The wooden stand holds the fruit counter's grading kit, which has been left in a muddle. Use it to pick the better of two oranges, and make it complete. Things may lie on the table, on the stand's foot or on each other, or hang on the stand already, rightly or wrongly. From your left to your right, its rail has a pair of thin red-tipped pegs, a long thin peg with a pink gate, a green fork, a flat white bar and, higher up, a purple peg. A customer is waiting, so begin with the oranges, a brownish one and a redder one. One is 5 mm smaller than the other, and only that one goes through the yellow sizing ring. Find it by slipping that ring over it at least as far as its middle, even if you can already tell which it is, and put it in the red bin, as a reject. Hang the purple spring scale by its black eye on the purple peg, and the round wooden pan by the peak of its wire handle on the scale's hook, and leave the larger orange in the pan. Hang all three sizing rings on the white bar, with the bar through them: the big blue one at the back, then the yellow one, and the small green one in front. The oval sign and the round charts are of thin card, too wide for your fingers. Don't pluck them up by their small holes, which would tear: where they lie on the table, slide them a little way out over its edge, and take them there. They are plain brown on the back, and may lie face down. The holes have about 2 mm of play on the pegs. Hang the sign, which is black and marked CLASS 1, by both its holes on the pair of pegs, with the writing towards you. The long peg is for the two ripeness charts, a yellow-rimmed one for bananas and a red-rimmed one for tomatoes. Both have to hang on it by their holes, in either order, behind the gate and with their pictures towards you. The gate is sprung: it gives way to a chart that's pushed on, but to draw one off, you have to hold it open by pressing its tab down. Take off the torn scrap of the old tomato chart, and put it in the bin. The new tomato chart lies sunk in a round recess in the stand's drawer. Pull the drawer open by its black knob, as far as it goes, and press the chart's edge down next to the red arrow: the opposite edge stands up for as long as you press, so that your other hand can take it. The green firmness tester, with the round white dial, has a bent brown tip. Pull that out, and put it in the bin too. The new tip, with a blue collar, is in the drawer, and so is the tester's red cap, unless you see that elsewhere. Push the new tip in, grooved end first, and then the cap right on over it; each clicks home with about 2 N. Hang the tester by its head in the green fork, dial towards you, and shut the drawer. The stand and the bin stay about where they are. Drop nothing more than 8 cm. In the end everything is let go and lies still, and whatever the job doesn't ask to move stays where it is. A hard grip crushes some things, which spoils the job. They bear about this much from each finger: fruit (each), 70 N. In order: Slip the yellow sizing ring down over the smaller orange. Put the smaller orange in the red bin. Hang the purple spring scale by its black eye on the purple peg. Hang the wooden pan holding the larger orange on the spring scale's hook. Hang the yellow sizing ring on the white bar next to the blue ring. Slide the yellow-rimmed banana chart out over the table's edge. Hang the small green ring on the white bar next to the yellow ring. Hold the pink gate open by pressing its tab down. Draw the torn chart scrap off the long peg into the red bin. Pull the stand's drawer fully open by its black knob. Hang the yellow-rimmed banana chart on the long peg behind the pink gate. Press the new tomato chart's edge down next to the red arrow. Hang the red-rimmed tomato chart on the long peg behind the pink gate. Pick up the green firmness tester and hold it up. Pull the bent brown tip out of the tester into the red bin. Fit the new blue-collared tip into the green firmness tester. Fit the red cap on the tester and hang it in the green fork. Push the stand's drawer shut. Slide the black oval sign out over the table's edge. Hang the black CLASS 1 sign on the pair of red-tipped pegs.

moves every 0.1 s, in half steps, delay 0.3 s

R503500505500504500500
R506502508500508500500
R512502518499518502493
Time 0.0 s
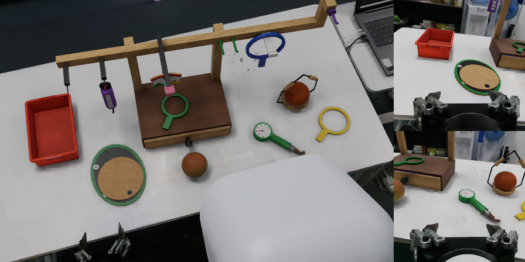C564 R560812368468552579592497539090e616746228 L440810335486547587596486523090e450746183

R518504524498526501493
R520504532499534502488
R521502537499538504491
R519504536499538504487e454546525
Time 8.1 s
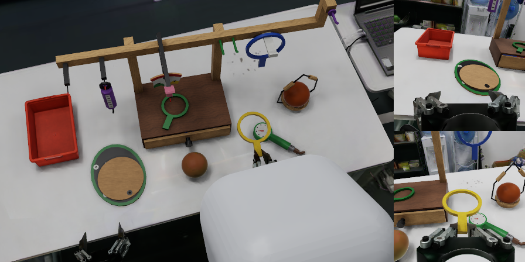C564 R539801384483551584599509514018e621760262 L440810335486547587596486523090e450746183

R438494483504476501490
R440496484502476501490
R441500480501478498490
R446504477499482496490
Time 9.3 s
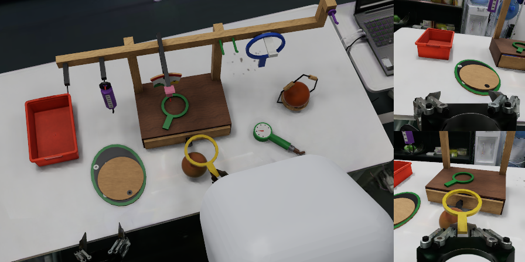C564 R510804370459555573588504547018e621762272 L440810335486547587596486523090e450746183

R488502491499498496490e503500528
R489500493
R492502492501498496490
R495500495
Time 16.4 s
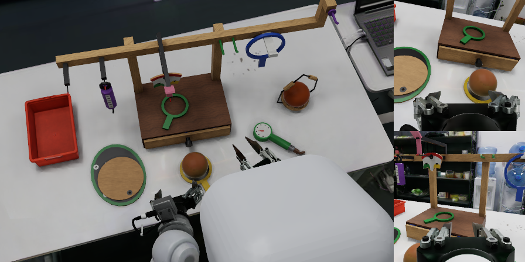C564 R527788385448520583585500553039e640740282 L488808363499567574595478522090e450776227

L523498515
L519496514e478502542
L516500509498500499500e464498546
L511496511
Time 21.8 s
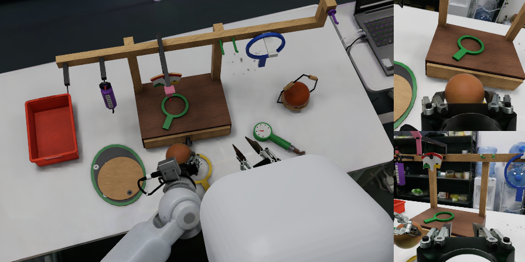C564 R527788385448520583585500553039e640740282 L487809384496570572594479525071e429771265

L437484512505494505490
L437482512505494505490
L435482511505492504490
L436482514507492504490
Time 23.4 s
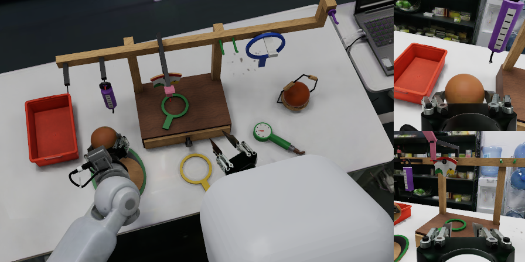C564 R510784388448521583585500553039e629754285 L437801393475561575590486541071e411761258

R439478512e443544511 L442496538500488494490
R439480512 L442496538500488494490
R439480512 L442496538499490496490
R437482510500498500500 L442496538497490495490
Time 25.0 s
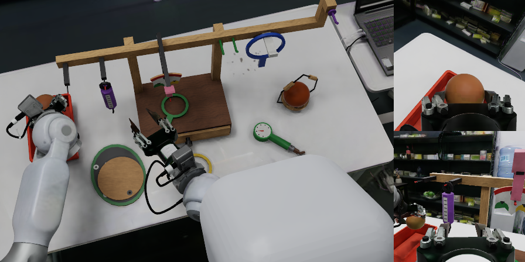C564 R461770396446524581583501556049e583775303 L394803419466571562572477566071e412754282

R478494504e492486537 L498542499
R489500503e507482541 L504536499
R495498503 L502530499
R499500502 L501524498
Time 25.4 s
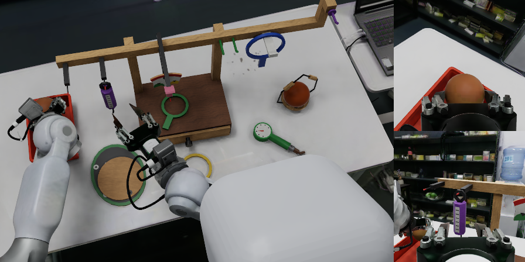C564 R452767397445524580583502556049e576774310 L392811421466571562571476567071e412754284

Re513486527 L502520499
R503502503e516482533 L504520499
L504520501
L502520501
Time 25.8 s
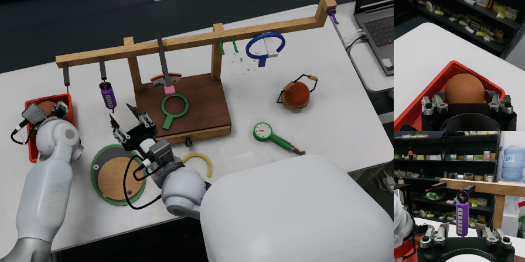C564 R451766397445524580583502556049e577772315 L392816420466571562571476567071e413754284

L502518499
Re512482530 L502512499
Re512482530 L504506499500500500514
R501496502 L502502501500500500511
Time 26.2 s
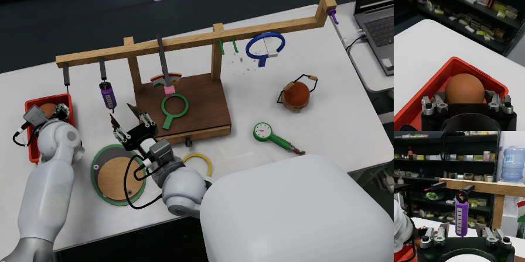C564 R451766398445524580583501556049e578770318 L392819421466571562571476567071e414755284

L504502501500500500509
hold
hold
hold
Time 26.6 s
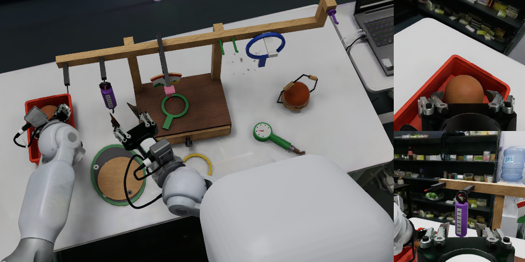C564 R451766398445524580583501556049e579768321 L392820420466571561571477567080e414755284

hold
hold
hold
hold
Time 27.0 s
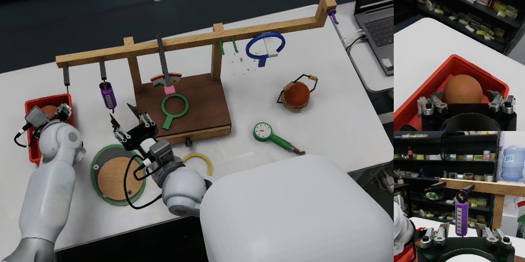C564 R451767398445524580583501556049e579768321 L393820420466571562571476567081e414755284

hold
R496502505 L501488498
R493504511 L501476496
R483510522 L504450495
R476510529e481484530 L502434492
R472512536e476480535 L504422493
R472510540 L507422491
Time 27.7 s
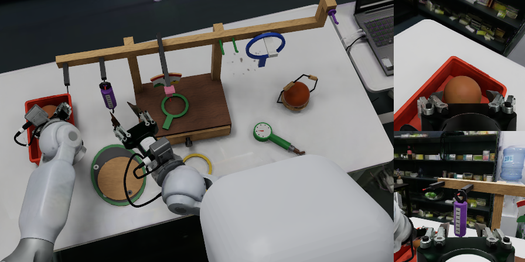C564 R450767399445524580583501556049e579767323 L393817420465571561571477567081e414755284

R479508523 L505446497
R485506517 L503456488504506501500
R483506518 L504456472503510503500
R485506517e488486520 L501464452504516507493
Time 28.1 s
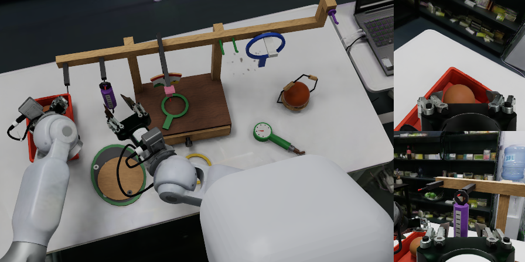C564 R446769406445524580583501556049e575765328 L394804418465571561570477567081e410753281

R489504509e492486521 L505478443504520509493
R495500505 L503488435503522511490e445464414
L505486435505524512494e443454414
L504488433503524511491
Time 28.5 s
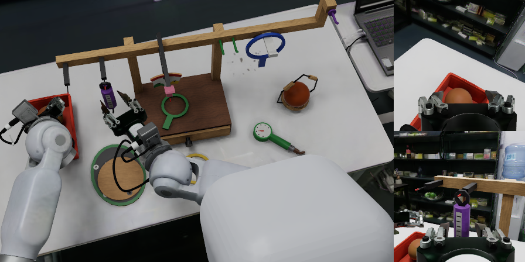C564 R443770409445524580583501556049e572763330 L395796412469568566577477560078e404751273

L508492432503522511494
Re503490513 L506488433503522511491
Re504488516 L506490433503522511494
L503488435503522511491
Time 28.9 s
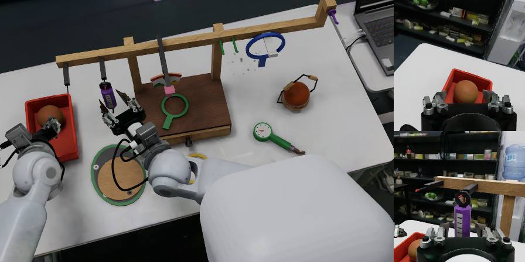C564 R443770410445524580583501556049e572762331 L395793399475564573587482546068e394742256

L506490431503522511494
R500502500500500500460 L504488433503522511491
R500502500500500500460 L506490433501522511494
R500500500500500500462e502488515 L505492437501520511491
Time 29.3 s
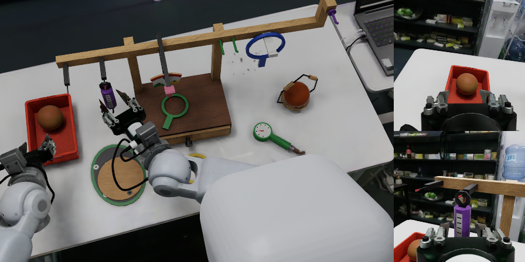C564 R443770410445524580583501556049e573761333 L396790388481560578593487533059e388732243

R500500500500500500471e503486518 L505494443502518509494
R500500500501500498471 L504498454500514506500
R501500498500500500471 L502500461500512506493
L505500468501510504494
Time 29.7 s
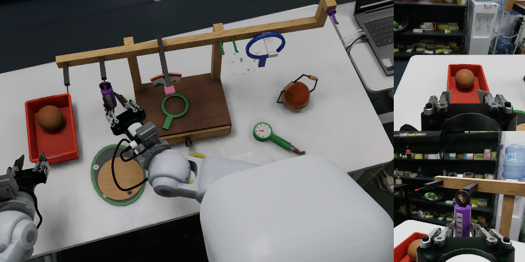C564 R443770410445524580583501556030e573760334 L397787375489555583598494517048e383712231

L504502472499508504500
L504502478499508504500
Re503488513 L503502482499506502500
Re502486515 L503502482499506502500
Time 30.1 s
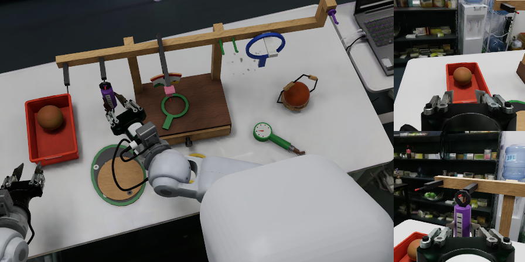C564 R443770410445524580583501556030e573759335 L397785368494554584600497509041e382700229

L503500480499506502500
L503500480499506502500
L503502488
L502504494
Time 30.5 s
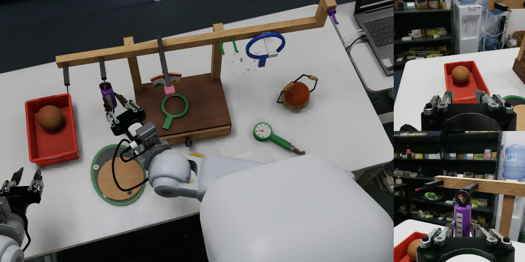C564 R443770410445524580583501556030e573758336 L397785365496553585600499505041e382694229

L503504497
L503504497
L501502496
L501502498
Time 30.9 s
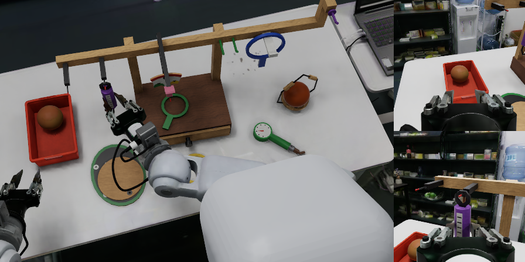C564 R443770410445524580583501556030e574758336 L397785364498553585600500503041e382691229

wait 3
R500498500
R501496498
R500492492
R502490484
R504492472
R506498462
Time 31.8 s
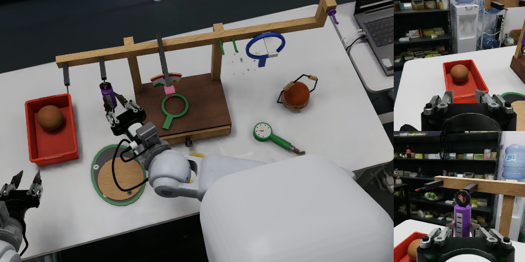C564 R443770410445524580583501556030e574758337 L398785363498553585600500503041e382691229

R510500455
R518500451
R530502450
R538502452
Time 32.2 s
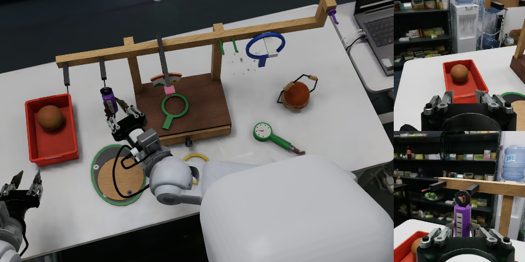C564 R444769404446524580583501556030e576759335 L398785363498553585600500503041e382691229

R544502454
R546502454
R546502454
R546502454
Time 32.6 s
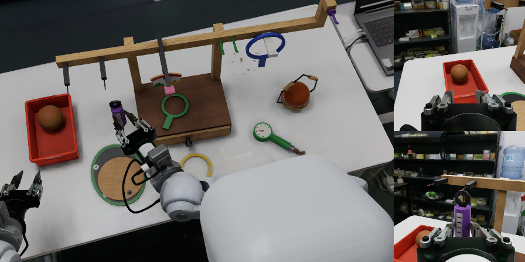C564 R450769396446524580583501556030e581760332 L398785363498553585600500503041e382691229

R546502454
R546502454
R548504468
R550506478501502502490
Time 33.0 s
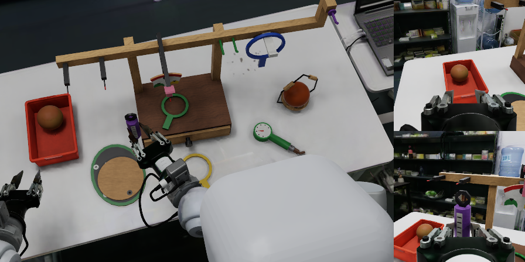C564 R461770387446524580583501556030e592760327 L398785363498553585600500503041e382691229

R554508498505504504490e548496470
R554512509505506504490e546496469
R558514522505508504490
R556512524507508504490
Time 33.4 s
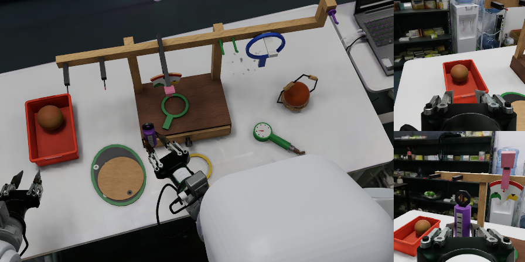C564 R471771382446522581583501555030e602759323 L398785363498553585600500503041e382691229

R557514526507508504490
R557516526505508504490
R559514527506508502490
R557512526508508502490e533492472
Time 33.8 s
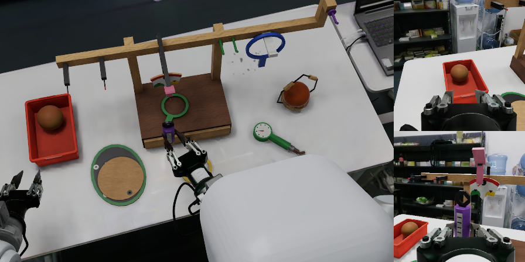C564 R483773385450516585586501551030e611757319 L398785363498553585600500503041e382691229

R557512526507508504490e531492471
R560516525505508504490
R560508525506506502490
R558502524504504501490
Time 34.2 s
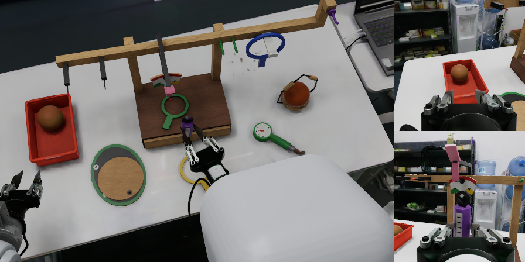C564 R494775391454511588589501546030e618754315 L398785363498553585600500503041e382691229

R556492524
R556484522499500498490
R555474519499498498490
R553470519500496500490e548448482
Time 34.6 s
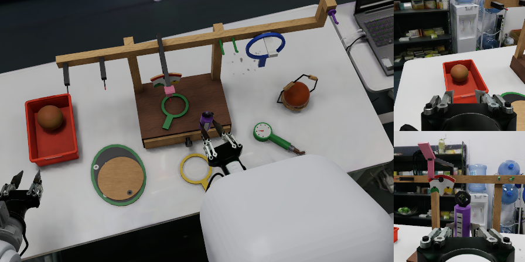C564 R506776395458508590591501542030e625749312 L398785363498553585600500503041e382691229

R554470521498496499490e547446482
R557474520
R555468519501496498490
R553472517499496498490
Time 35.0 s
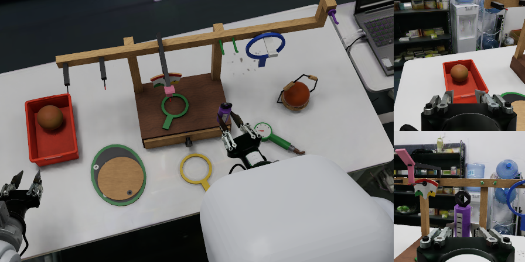C564 R518773399456510589590501544030e634738310 L398785363498553585600500503041e382691229

R556472522499498498490
R552470521498496499490
R554470521
R554470521501496498490
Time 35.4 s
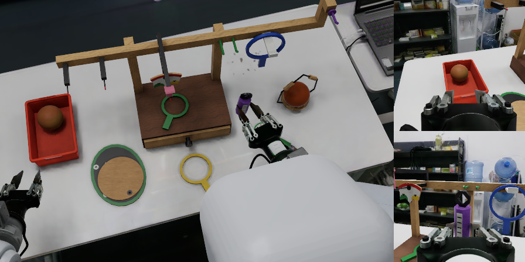C564 R529768403455513588589501545030e642725308 L398785363498553585600500503041e382691229

R553472519499496498490
R558470522499498498490
R556472524499496498490
R555474526
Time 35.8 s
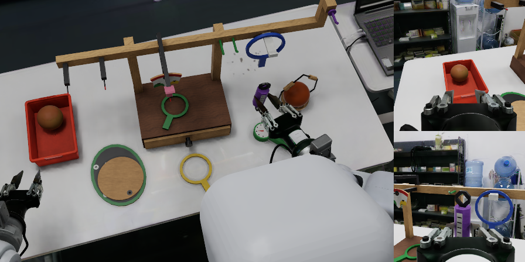C564 R540763407452515587588502548030e648711305 L398785363498553585600500503041e382691229

R556474530499498498490
R552476531497496497490
R553474535499496496490
R554478538499496496490
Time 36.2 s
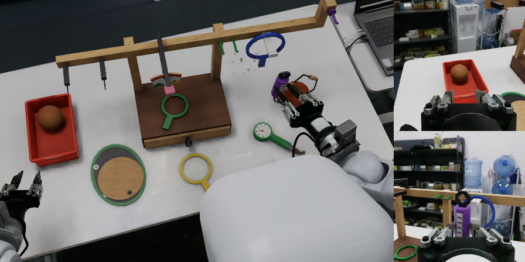C564 R552759411451517585587502550030e651698302 L398785363498553585600500503041e382691229

R554478538497496497490
R553476540497496497490
R553476540
R554478538499498496490
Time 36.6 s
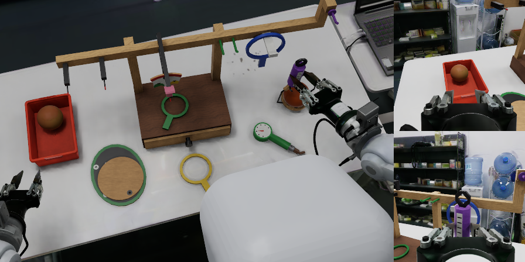C564 R562755417448520583585502553030e651689299 L398785363498553585600500503041e382691229

R551480535497496495490
R547478534
R536482527501498498490
R528488520e499490504
